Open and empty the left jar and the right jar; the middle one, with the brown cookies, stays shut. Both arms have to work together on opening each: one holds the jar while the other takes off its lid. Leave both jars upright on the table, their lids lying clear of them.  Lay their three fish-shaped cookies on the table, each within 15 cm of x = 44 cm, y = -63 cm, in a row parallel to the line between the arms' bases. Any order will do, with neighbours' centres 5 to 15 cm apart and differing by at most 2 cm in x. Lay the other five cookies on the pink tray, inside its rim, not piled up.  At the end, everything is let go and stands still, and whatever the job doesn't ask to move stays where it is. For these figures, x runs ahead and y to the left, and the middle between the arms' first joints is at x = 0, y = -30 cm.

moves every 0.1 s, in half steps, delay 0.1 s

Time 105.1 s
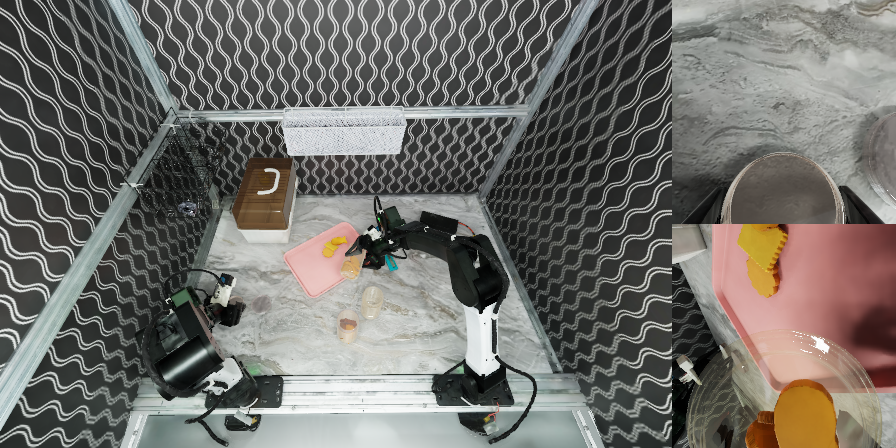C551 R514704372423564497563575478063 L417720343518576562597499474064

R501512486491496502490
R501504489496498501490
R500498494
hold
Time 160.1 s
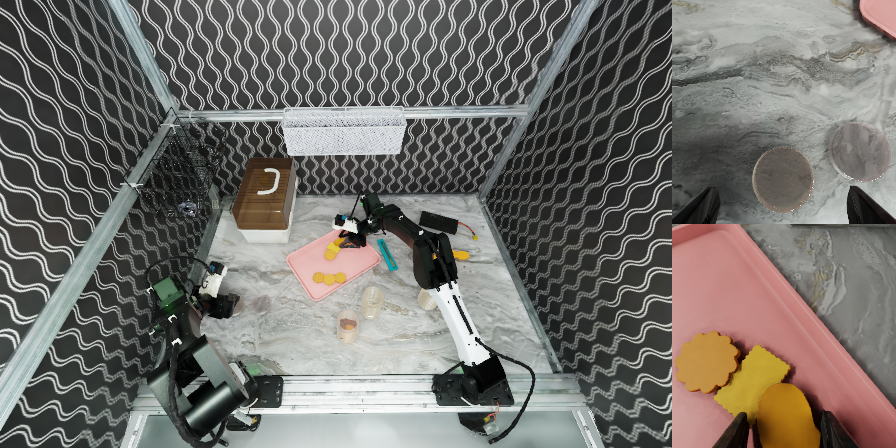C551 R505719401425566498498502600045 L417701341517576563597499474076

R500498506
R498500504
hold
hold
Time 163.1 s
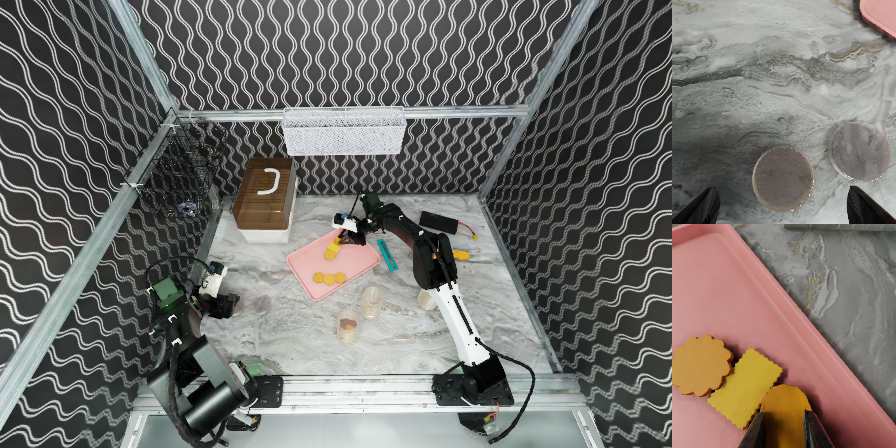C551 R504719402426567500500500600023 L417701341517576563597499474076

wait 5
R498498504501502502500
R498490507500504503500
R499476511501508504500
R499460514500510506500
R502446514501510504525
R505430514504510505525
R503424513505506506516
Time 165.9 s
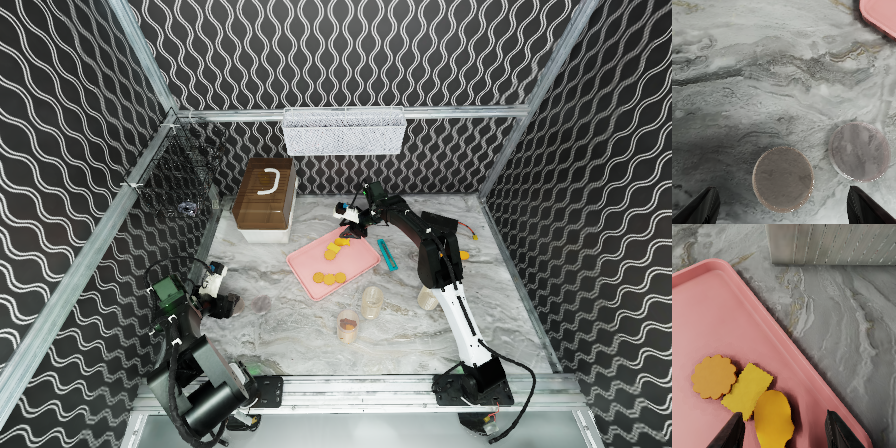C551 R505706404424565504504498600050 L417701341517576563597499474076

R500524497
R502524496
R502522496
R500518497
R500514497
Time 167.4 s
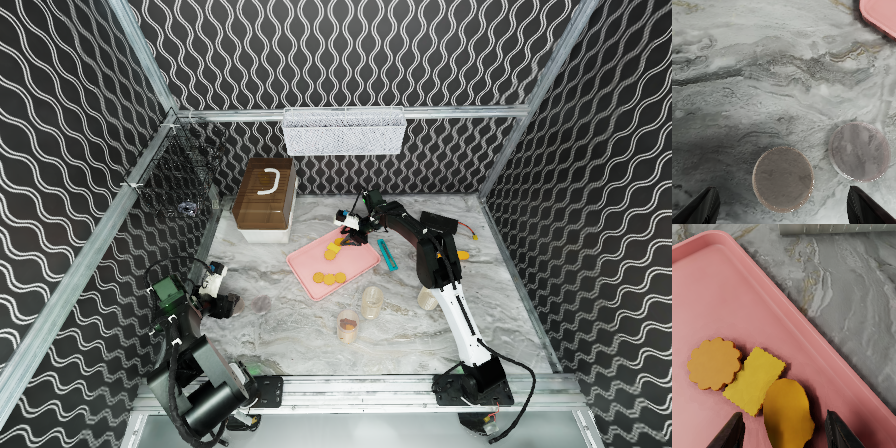C551 R506715402426567501504504600050 L417701341517576563597499474076

R511520506508498501500
R508520506508498501500
R502508511510498502500
R501504513510498502500
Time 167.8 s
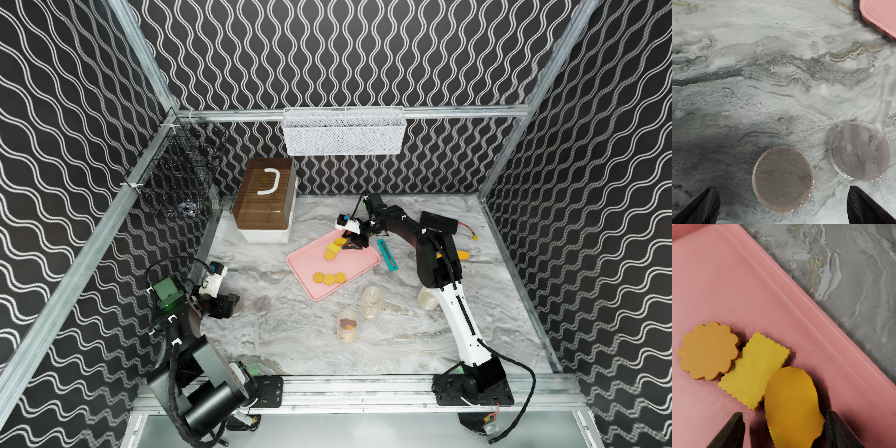C551 R507720401426568500504504600050 L417701341517576563597499474076

R496504511508498501500
R494508508
R491508505
R487504506
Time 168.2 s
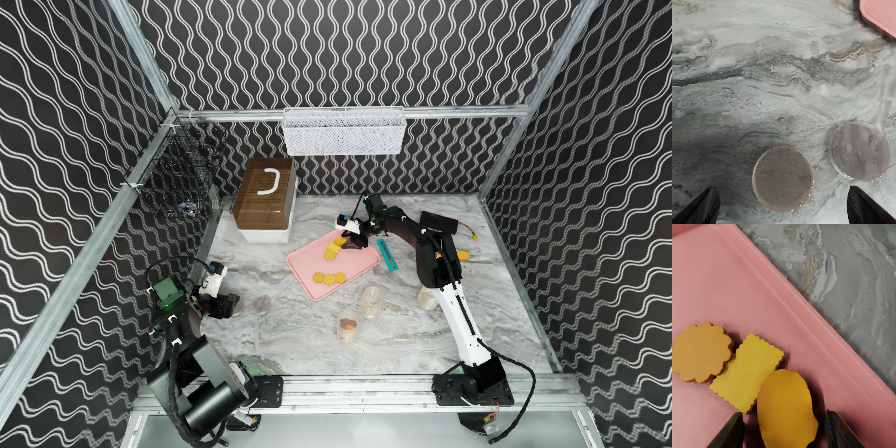C551 R507721402426567501503502600050 L417701341517576563597499474076

R488496508
R489496509
R490496506
R490496506
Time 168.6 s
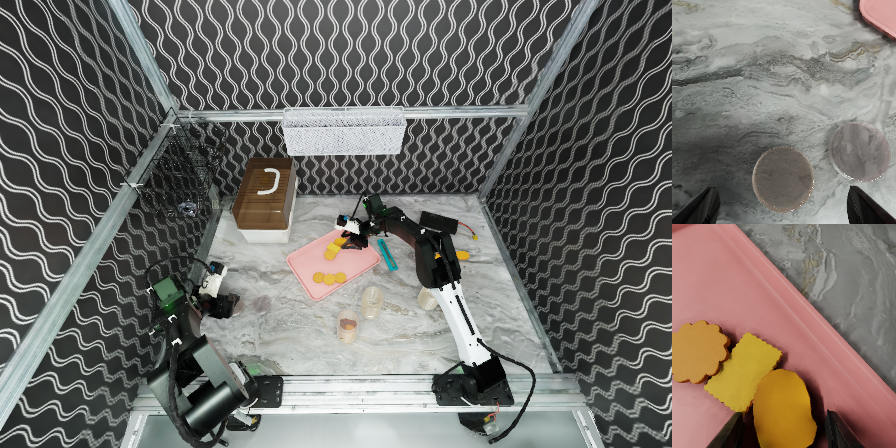C551 R507721402426567501503502600050 L417701341517576563597499474076

R491496505504500499495
R491496505503500497495
R493496504503500497491
R493496504503500497493
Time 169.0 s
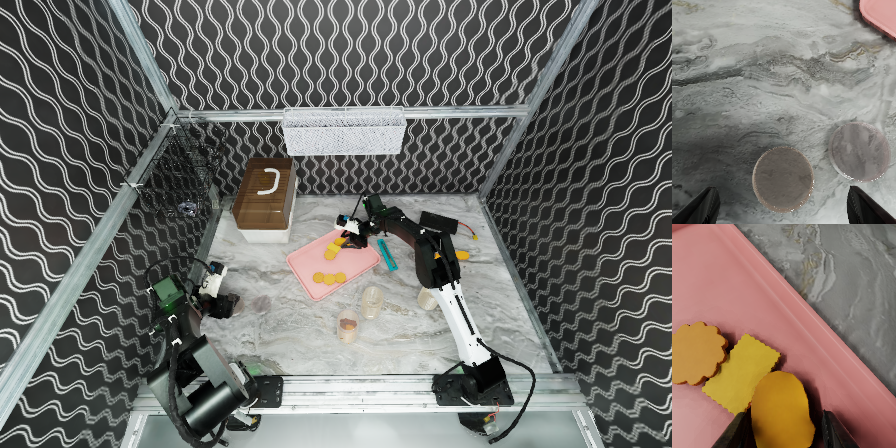C551 R506721402425567502503501600045 L417701341517576563597499474076

R496496501
R498496501
hold
hold
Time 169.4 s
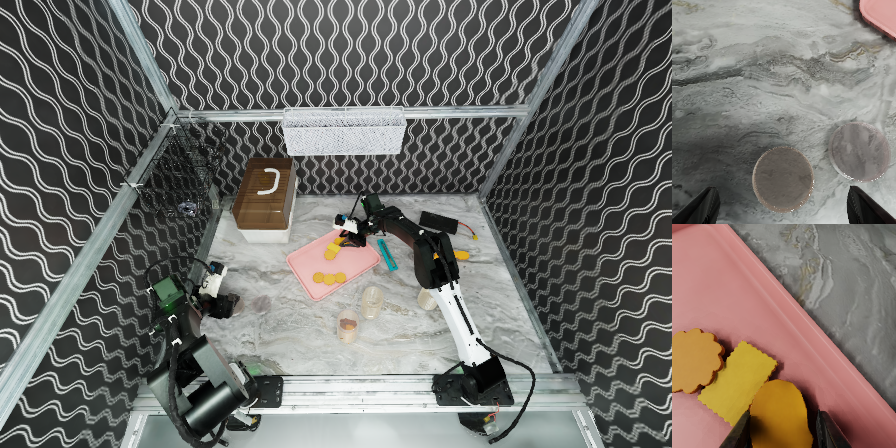C551 R505721403426567503503499600039 L417701341517576563597499474076

R502502499498500501495
R502500499498500501495
R500500500498500501491
R500500500498500501493
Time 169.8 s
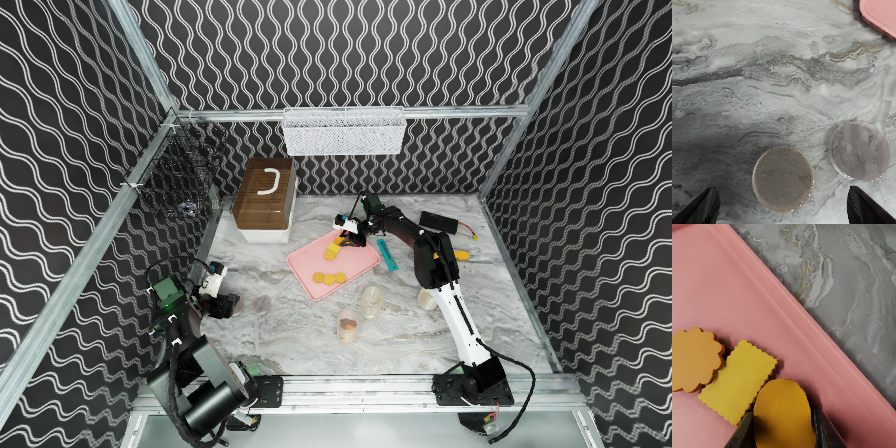C551 R505721403426568503503500600034 L417701341517576563597499474076

R500500500498500501494
R500500500500500500495
R500500500500500500505
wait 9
R500496500
R501492502
R503482500500502503500
R504472502501504504500
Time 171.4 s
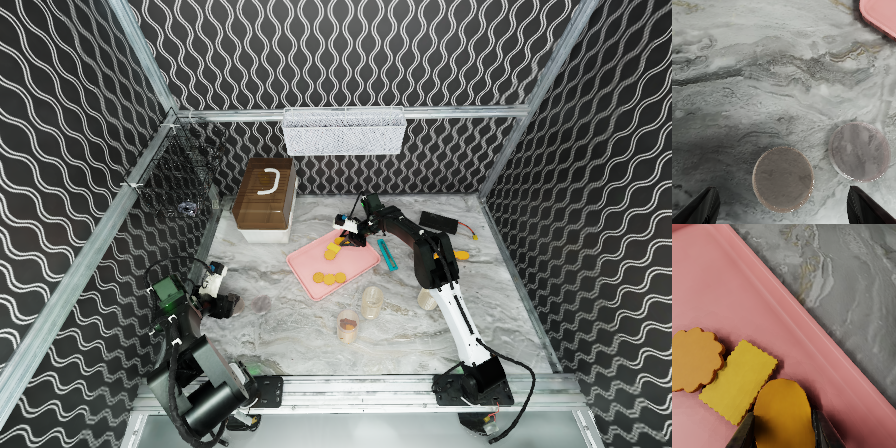C551 R505721403426568502503500600034 L417701341517576563597499474076

R511454498501504504500
R520436493503506503500
R542420482
R561402479506504500500
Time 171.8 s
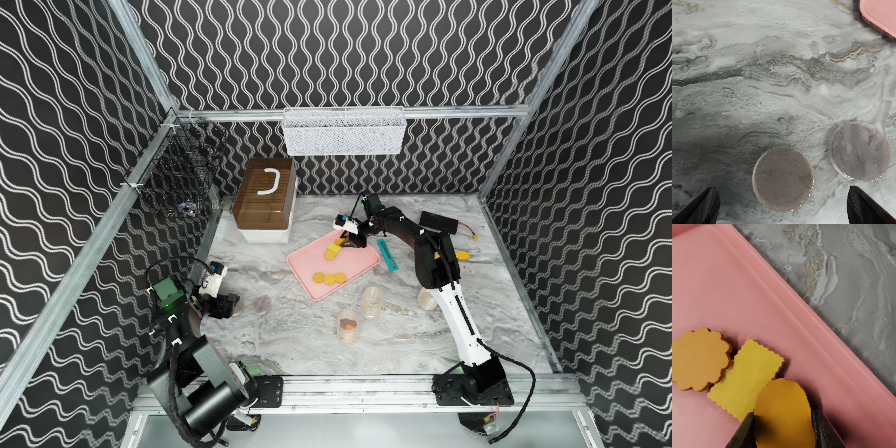C551 R506720401426568501505503600034 L417701341517576563597499474076

R595398481510502502500
R617402482514498504500
R641424472511496504500
R653444465511492504500
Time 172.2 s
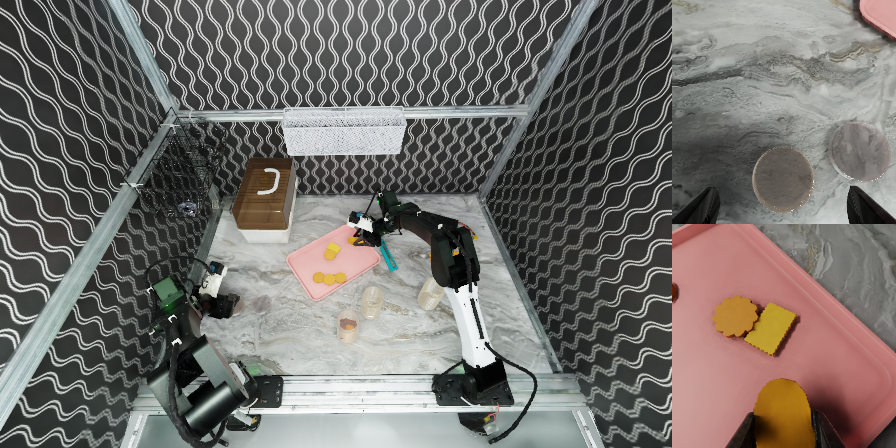C551 R521712398428569503508504600034 L417701341517576563597499474076

R654458458510490505500
R652460452510486505500
R639462453511486506500
R627466450510484505500
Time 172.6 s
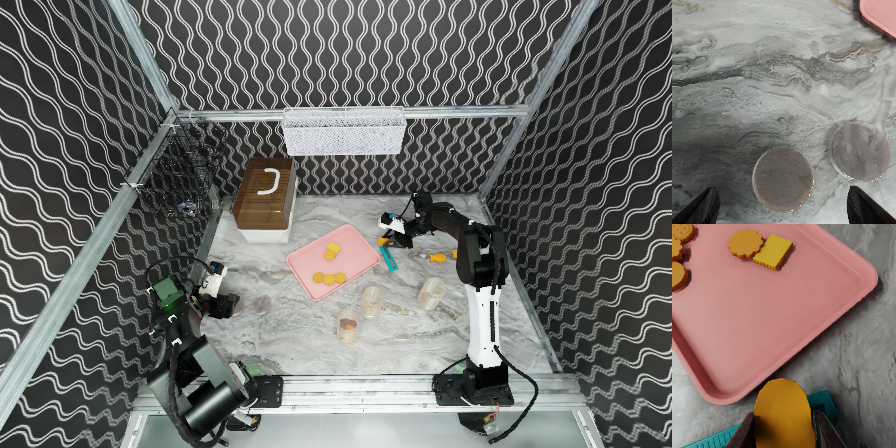C551 R548711395428569504510504599034 L417701341517576563597499474076

R601478451510484505500
R582488454508486506500
R556502461505488506500
R539512466505490506500
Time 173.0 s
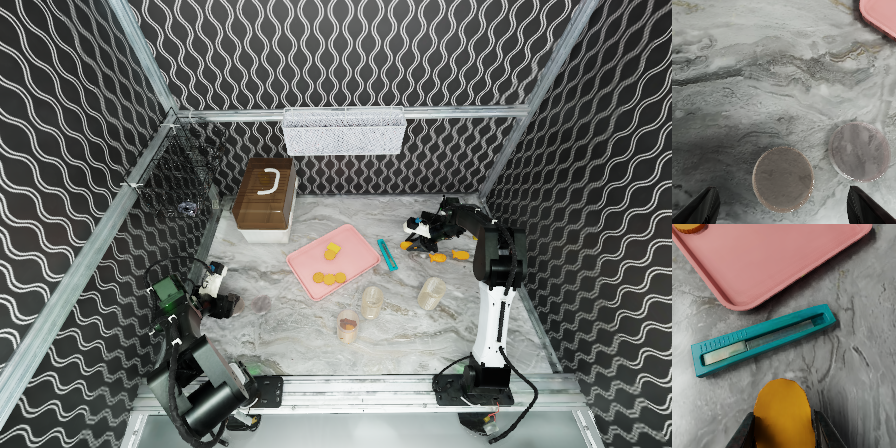C551 R566712392428569505508501600034 L417701341517576563597499474076

R519522473502490506500
R506534476500492506500
R500536482500494506500
R497536484500496506500
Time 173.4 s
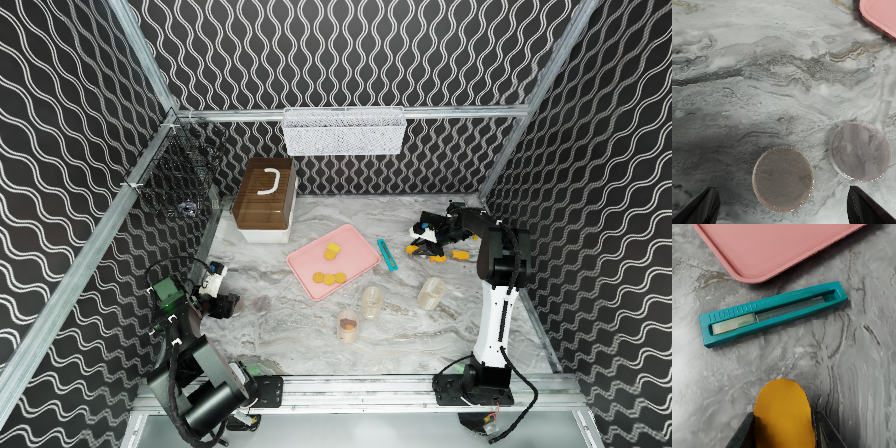C551 R571715390427569504504499600034 L417701341517576563597499474076

R497524487
R498516491
R498508491
R498506489
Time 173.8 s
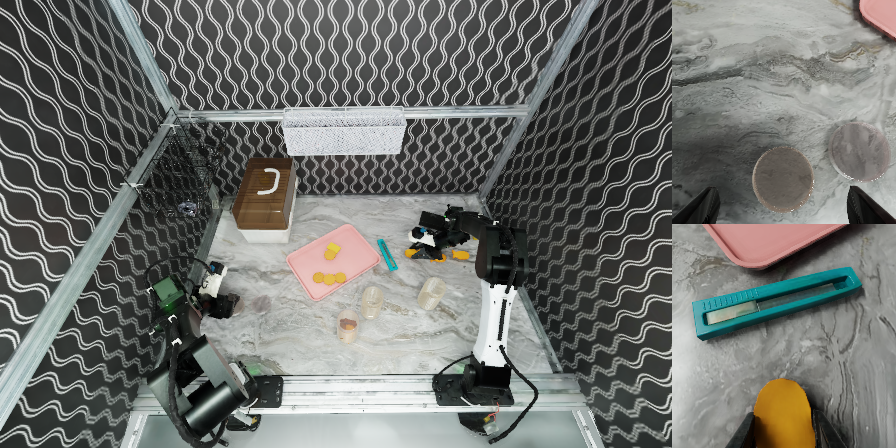C551 R571720389427569503503499600034 L417701341517576563597499474076

R498506486
R498504486497498505500
R498502486497498505500
R498500486497500505500
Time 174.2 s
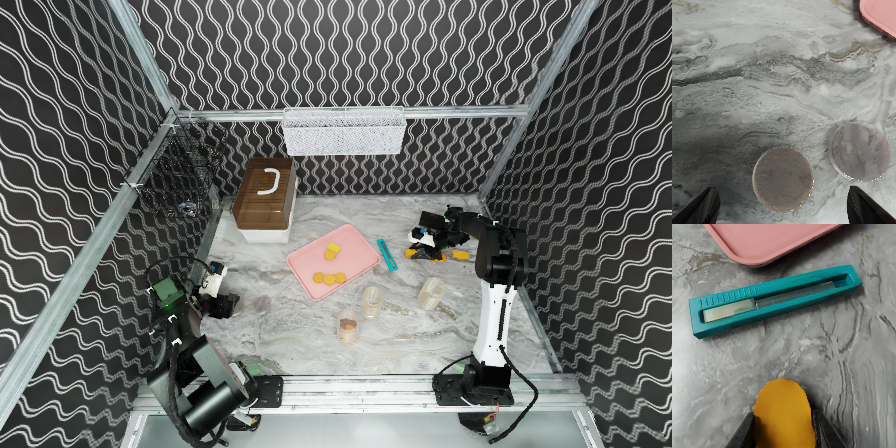C551 R571721389427569503503498600034 L417701341517576563597499474076

R498498489
R498498489
R501498492
R500498494
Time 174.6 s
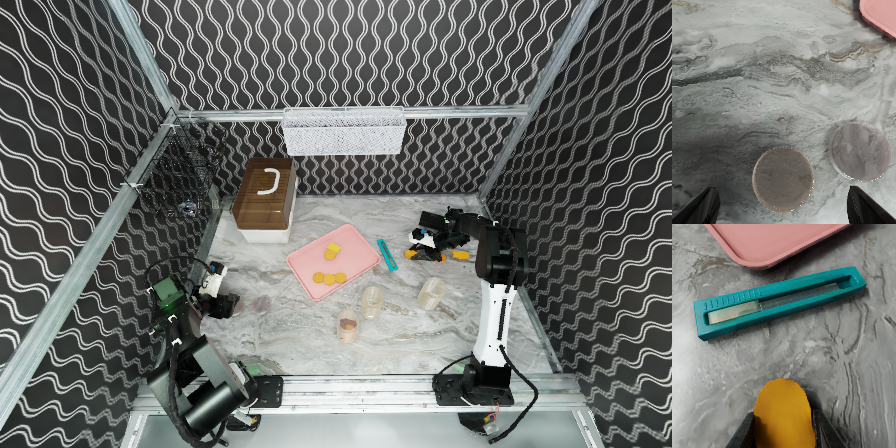C551 R570721388426567503503499600034 L417701341517576563597499474076

R502498496
hold
hold
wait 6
R503492500500500497514
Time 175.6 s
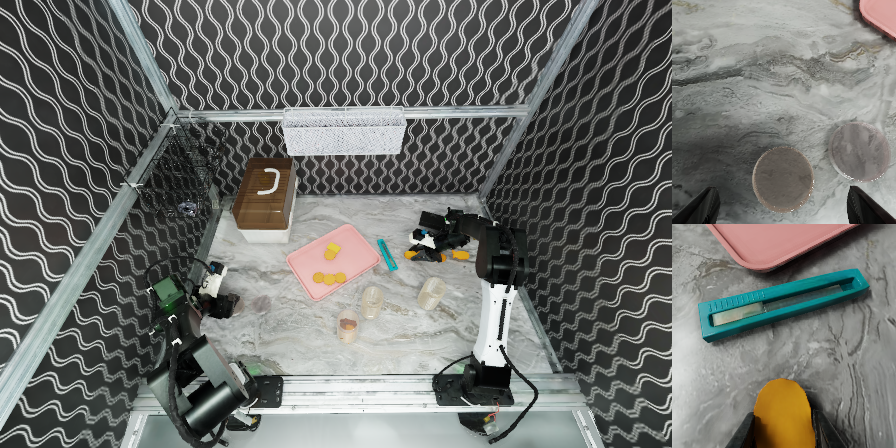C551 R570721388425566502503500600034 L417701341517576563597499474076

R503486500500500497513
R503468500502500499509
R503450503
R503426503
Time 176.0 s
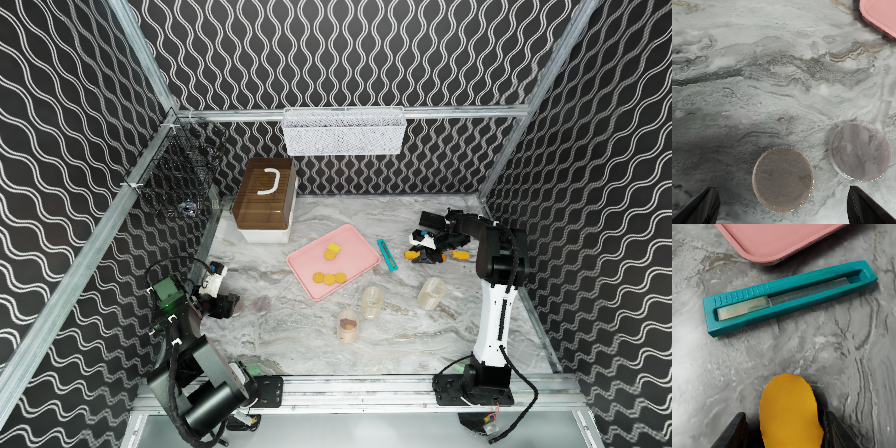C551 R571721386427568501503502600046 L417701341517576563597499474076

R502410506507500505500
R501394504507500505515
R498386501507500505515
R492386491507500505526
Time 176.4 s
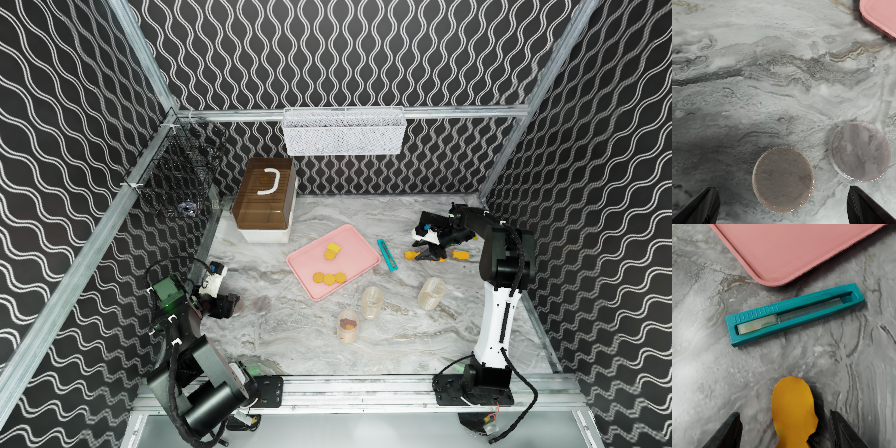C551 R572711385427568500503502600057 L417701341517576563597499474076

R490390485505500506518
R488410486504500505511
R488428492504500505500
R492452499504500505500
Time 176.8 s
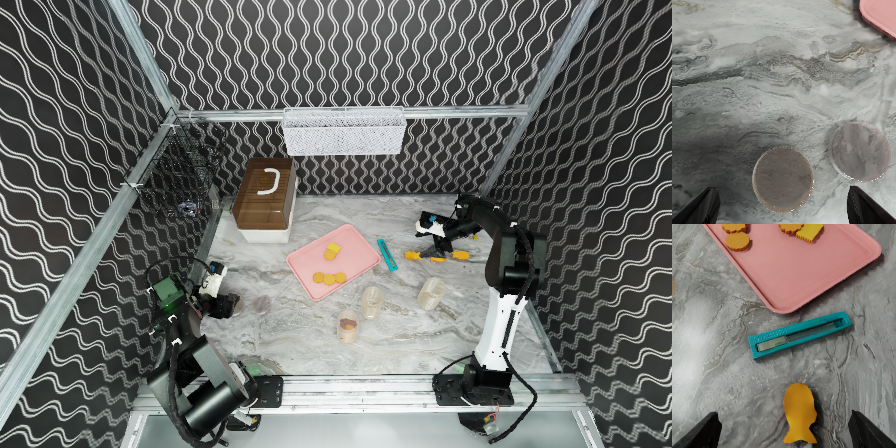C551 R571699383427569501503501600079 L417701341517576563597499474076

R494468505504500505500
R495474510505500506500
R493474514507500505500
R493476514507500505500
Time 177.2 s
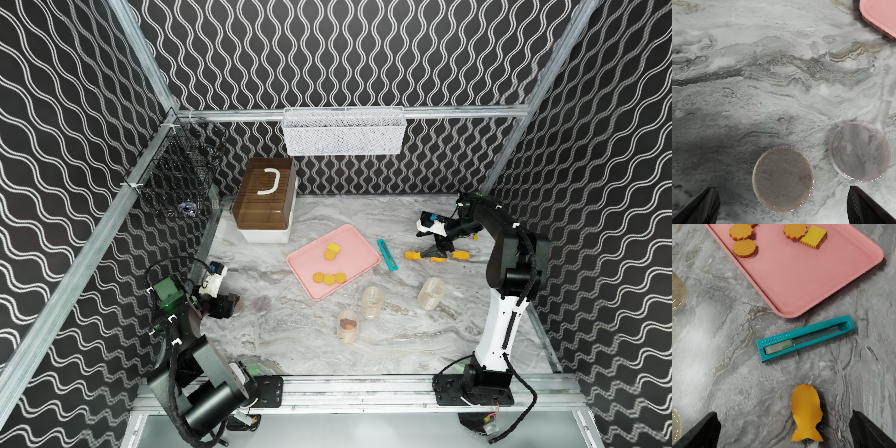C551 R571696381427568500503503600080 L417701341517576563597499474076

R492476515507500505500
R495480512507500505500
R495486507504500505500
R494492502
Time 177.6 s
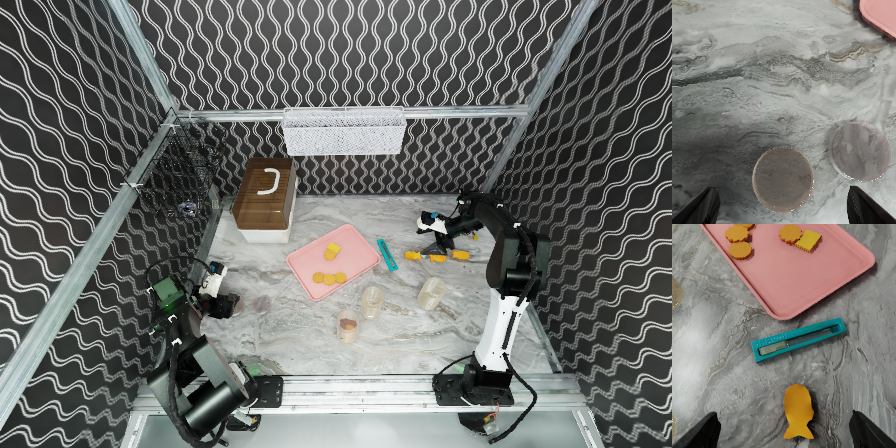C551 R571694382427569502503500600080 L417701341517576563597499474076

R494492502
R496494501
R498496501
hold
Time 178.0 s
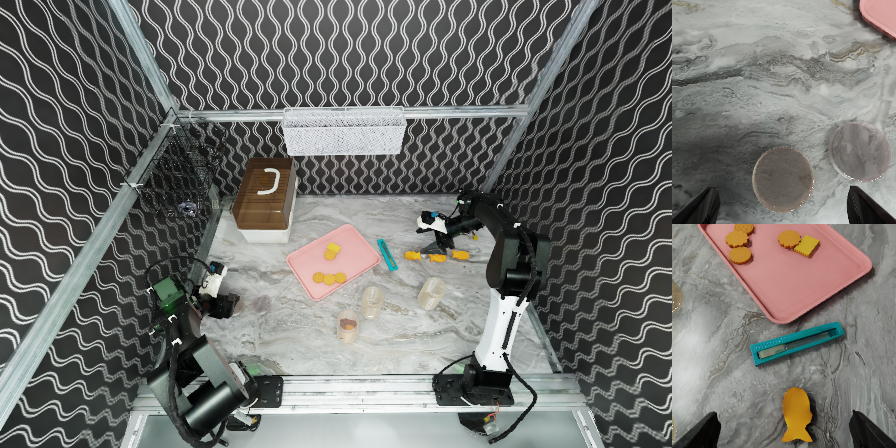C551 R571693383426567502503500600080 L417701341517576563597499474076

hold
hold
hold
hold
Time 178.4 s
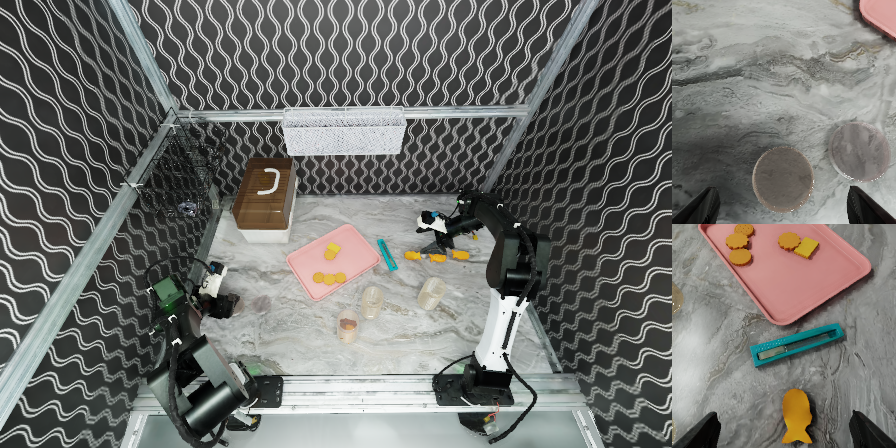C551 R571693383426567502503500600080 L417701341517576563597499474076

hold
hold
hold
hold
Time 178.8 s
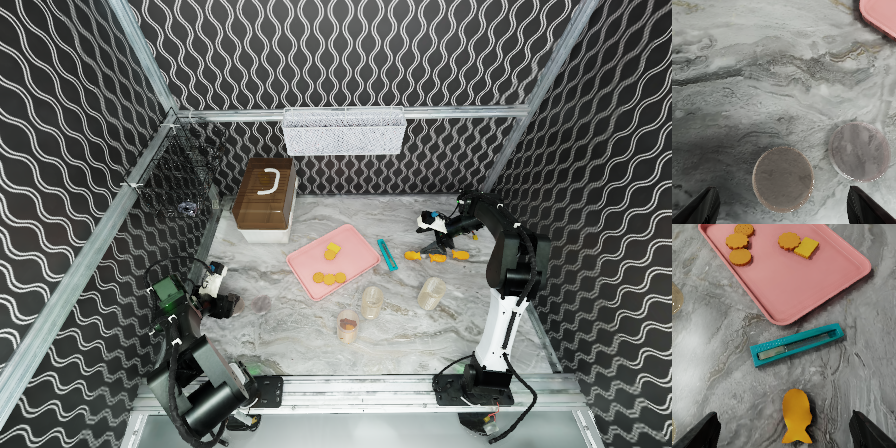C551 R571693383426567502503500600080 L417701341517576563597499474076

hold
hold
hold
hold
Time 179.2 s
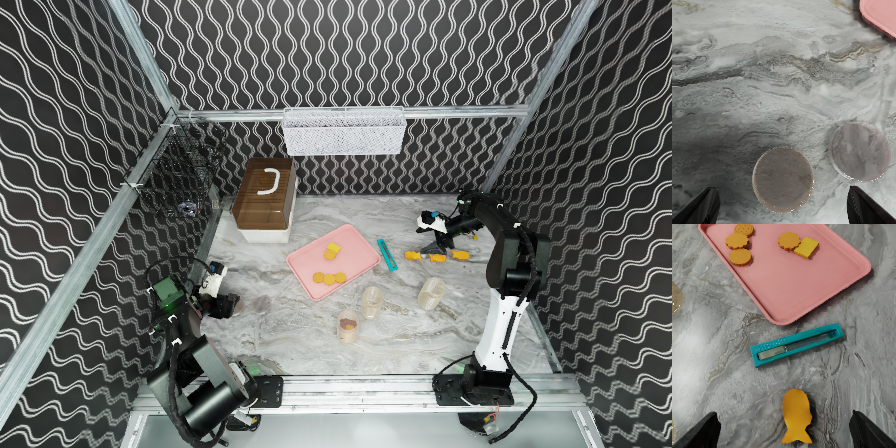C551 R571693383426567502503500600080 L417701341517576563597499474076

done
